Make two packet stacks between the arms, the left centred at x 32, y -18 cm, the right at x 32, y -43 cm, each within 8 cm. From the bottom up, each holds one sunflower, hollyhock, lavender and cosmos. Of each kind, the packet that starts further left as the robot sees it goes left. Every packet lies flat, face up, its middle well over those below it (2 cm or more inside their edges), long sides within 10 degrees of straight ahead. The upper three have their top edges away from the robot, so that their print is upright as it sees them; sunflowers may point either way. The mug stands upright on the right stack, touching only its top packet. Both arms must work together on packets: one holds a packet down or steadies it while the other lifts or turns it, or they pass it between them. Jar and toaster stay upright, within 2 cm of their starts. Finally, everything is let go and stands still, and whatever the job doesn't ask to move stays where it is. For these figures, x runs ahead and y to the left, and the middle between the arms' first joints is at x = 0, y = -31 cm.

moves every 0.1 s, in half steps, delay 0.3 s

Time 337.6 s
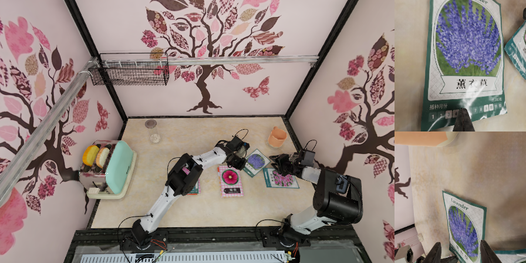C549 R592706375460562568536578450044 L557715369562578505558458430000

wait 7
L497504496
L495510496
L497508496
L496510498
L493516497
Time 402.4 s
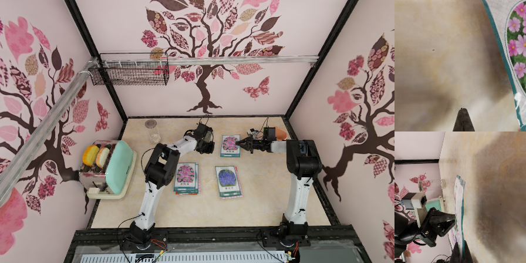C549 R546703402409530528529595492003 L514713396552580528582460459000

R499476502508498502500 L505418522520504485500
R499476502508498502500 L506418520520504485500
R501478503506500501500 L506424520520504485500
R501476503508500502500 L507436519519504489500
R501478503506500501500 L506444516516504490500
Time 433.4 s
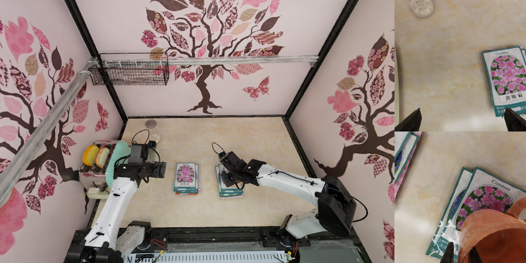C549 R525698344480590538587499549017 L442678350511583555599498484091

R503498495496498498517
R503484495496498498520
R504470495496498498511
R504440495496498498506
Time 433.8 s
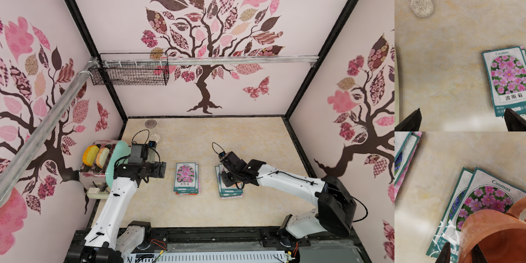C549 R525698344480590538587499549029 L442678350511583555599498484091

R501410498
R503386493
R513378482
R537386469495506496517
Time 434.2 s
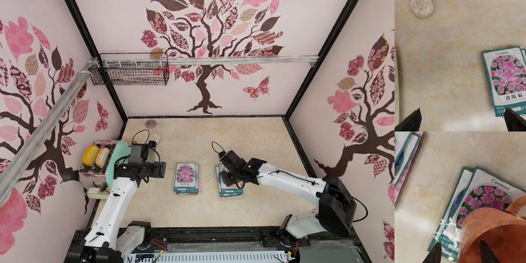C549 R525695344480591537587499549044 L442678350511583555599498484091

R555396460495514493517
R582426464493524492529
R601446471494530490520
R604464481494532490511
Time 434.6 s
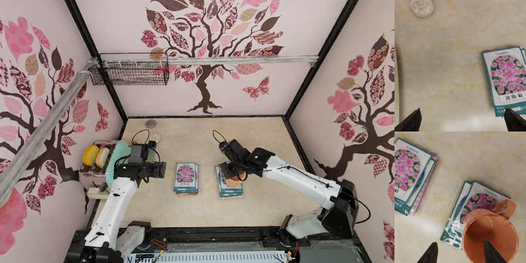C549 R524677345478589539588501548056 L442678350511583555599498484091

R610472493495534491515
R609480499497532492514
R611484500499532493507
R609492499497530492500
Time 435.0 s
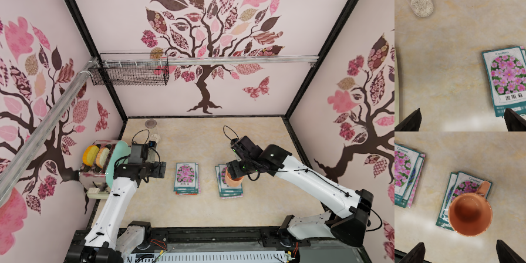C549 R534670342484591539593501536083 L442678350511583555599498484091

R601498498497528492500
R588500498497524492500
R574502493496518494500
R553500492496510494500
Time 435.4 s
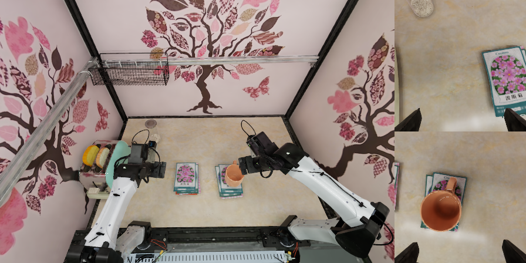C549 R549667344491590542598501519093 L442678350511583555599498484091

R546498491496506494500
R540498490496504494500
R540498490496504494500
R535498488495502496500
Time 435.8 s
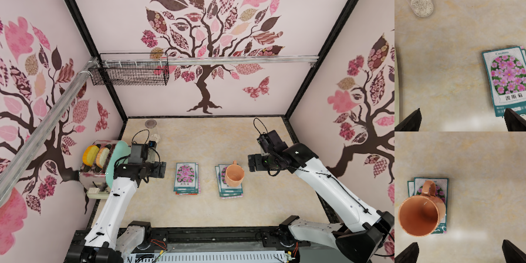C549 R559668346496590543600501507093 L442678350511583555599498484091

R530498488495502496500
R529500485495502496500
R529500485
R528498487495502496500
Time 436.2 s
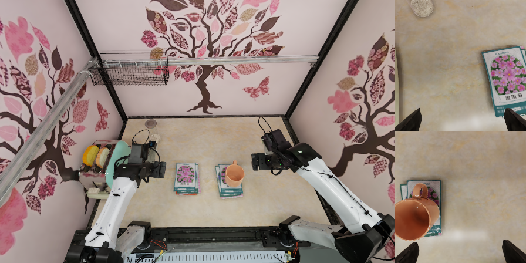C549 R563668347499590543600500503093 L442678350511583555599498484091

R522496486
R514496485
R511496486
R511496486
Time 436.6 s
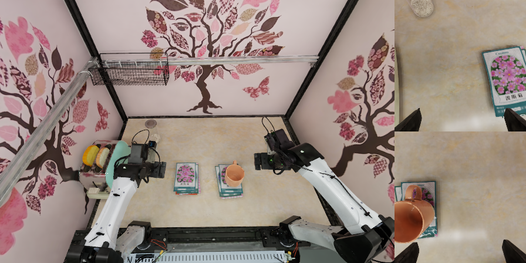C549 R566668347500590543600499500093 L442678350511583555599498484091

R511496486
R511496486
R511496486
R511496487
R507494490
R503494495
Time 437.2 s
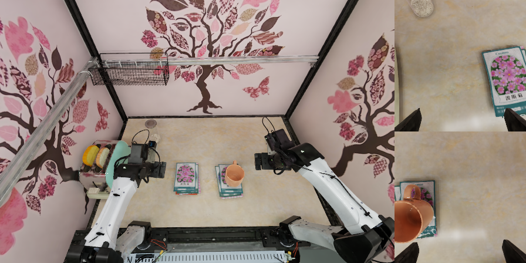C549 R566669347501591542600499500093 L442678350511583555599498484091

R501496498
R500496500
R499496502
R499496502
